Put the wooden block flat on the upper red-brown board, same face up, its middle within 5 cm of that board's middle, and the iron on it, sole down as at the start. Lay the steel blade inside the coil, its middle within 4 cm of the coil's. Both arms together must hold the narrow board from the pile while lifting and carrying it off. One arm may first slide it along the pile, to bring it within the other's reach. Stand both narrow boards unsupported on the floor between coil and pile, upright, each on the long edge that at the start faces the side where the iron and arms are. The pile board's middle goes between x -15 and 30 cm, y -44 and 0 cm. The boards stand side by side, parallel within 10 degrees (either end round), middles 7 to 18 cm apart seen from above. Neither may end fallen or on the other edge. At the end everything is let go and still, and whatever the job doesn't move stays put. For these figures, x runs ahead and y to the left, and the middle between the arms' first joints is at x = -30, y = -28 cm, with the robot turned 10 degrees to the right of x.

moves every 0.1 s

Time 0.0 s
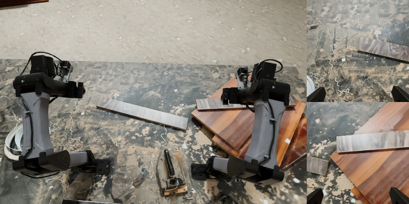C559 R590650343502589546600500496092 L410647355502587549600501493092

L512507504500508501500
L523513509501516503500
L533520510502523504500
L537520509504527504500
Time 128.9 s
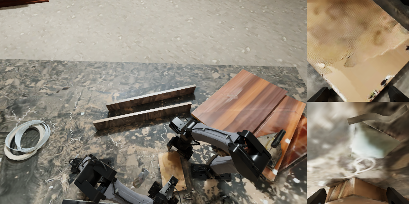C559 R530719296477593471579501439080 L516720257531585542579501439079

R501504498500499500485 L500504499500500500486
R501503498500499500478 L500504499500499500478
R501502498500499500486 L500503499500500500485
R502501498499500500490 L499501500500500500491
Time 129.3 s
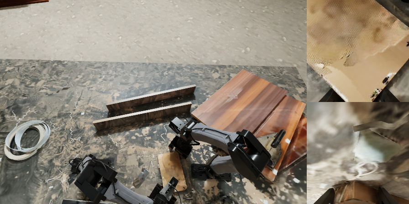C559 R530720297477593473579502439060 L516721256532585541579500438058

R501501496498500500495 L499501502
R501501495498499500495 L499501503
R501501496498499500495 L499501503
R503499489494499500505 L498499508504498500507
R505498483490499500500 L498497514507497499500
R504491479488499501500 L499489519509497498500
R503484475485500502500 L501481523511496497500
R503475476484500503500 L502472524511497497500
R503466477483500504500 L502463525511497497500
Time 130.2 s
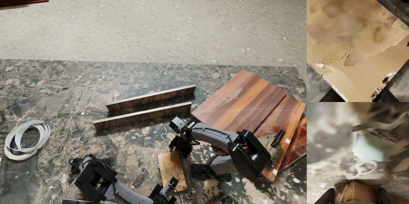C559 R531719297477593471579501438059 L516720256532585541579501438058

R503461482483502504500 L502457530511498496500
R504459486484503505500 L501452535510500496500
R507462493485506505500 L501448544510502493500
R508464499487507505500 L500446551510505492500
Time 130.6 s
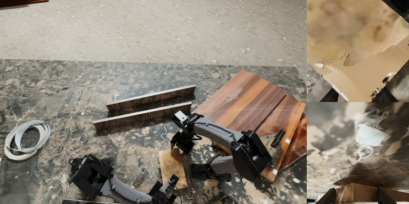C559 R532712301473591469575500434057 L515715260532585541576503435056

R507466502488508504500 L501448555511506491500
R508467502488507503500 L505449554510506489500
R508469501488507503500 L508450552509507487500
R509472500487508502500 L510449551509507485500
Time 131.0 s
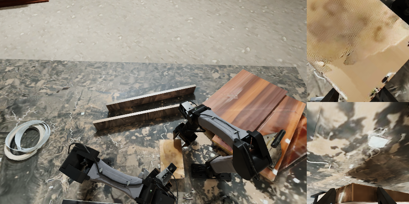C559 R533706309467591474567503426057 L513709270535584541570506429056

R510473499487507502500 L512449550508507485500
R510474498486507503500 L514448548508506484500
R512475496486507503500 L518449546508506483500
R512476495487507503500 L520450545507506482500
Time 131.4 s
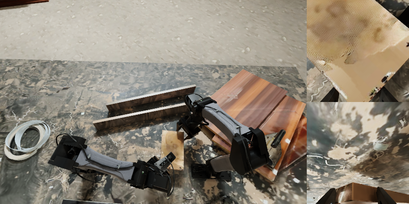C559 R537701319464591478557502418057 L512703283542583537561505421056

R513477493487506504500 L524451542507507481500
R514478492488506504500 L527451541507507481500
R516480490487506504500 L531450539507507480500
R516480489488506505500 L533449538507507479500
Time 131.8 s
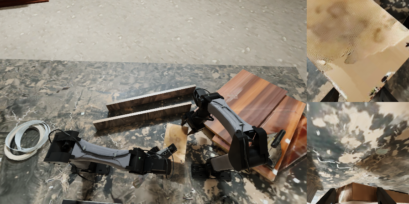C559 R543698325461590482547502412057 L514700292547582533552505415056

R516480489488506505500 L534448537506507478500
R515480489488506505500 L535446537506507477500
R514480490488505505500 L536445537506507477500
R513480490488505505500 L537444537507507476500
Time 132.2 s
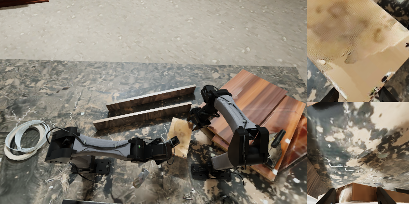C559 R550696330459590486538502407056 L518698301551581528543504410056

R513481489488505506500 L538443536507508476500
R514481489489506506500 L539442535507509476500
R507483484489503506500 L536444527507506476500
R506484484490502506500 L539444525507506477500
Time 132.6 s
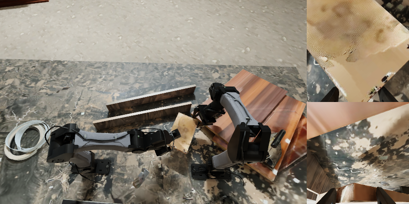C559 R556694334458590488530501404056 L520697308556579524535503406055

R507484486491503506500 L543444525507507477500
R505485485491502506500 L541445523506505477500
R506485486491503506500 L543446526507505477500
R508486486491503506500 L544447524507506477500
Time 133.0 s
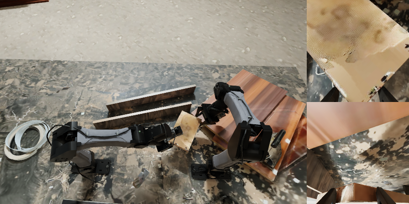C559 R561694335457590490524500403056 L523695311559578519528502404055

R511486486492504507500 L548448526507507478500
R513487486492504507500 L549448528507507477500
R512487485492504507500 L549448527507508477500
R511487486492504507500 L548448526507508477500
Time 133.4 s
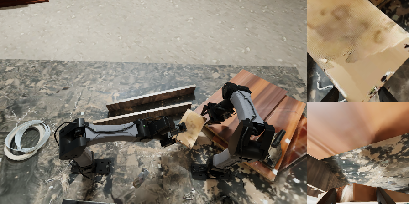C559 R567694337456589493516500401056 L528695316562577515522501402055

R510487486493504507500 L548448525507509478500
R511487486493504507500 L548447525507509478500
R510487486493505507500 L548447525507509478500
R509487486492505507500 L547447525507510478500
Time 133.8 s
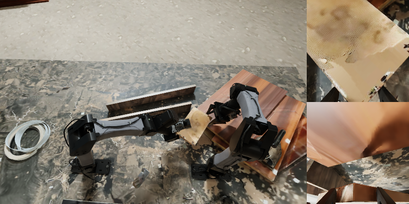C559 R576694339455589498507501400056 L535696321564576509513501401055

R508488486492505507500 L547448524507510478500
R508488486492505507500 L547448523507510478500
R508488485491504507500 L547448521507510479500
R507488485492504508500 L547448520507510479500
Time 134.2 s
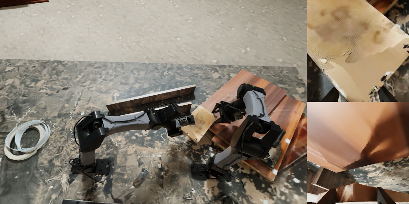C559 R583694341456590502499502400056 L541696326566575503504501400055

R507489483492504508500 L547449518506510479500
R506489481492504509500 L547450515506510479500
R506489481492504509500 L547452513506509479500
R506490480492503509500 L548452512506509479500
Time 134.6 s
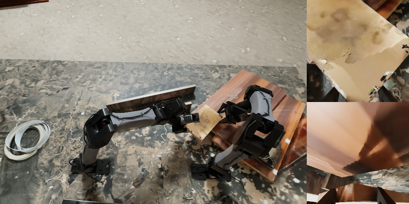C559 R590695341456590506492502400056 L548697329568574498497500400055

R506490479492503509500 L548453510505509480500
R505490479492503509500 L547453509505509480500
R504489479492503509500 L547453508505509480500
R503489479492502510500 L546453507505509480500
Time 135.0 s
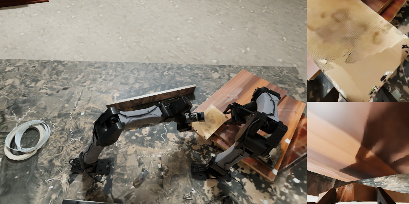C559 R598696340457590508485502401056 L555698331568573494491500400055

R503490479492502510500 L547453507505509480500
R503490479492502511500 L547454506504509480500
R502490479492503511500 L546456505504509480500
R501490479493503511500 L546456504504509480500
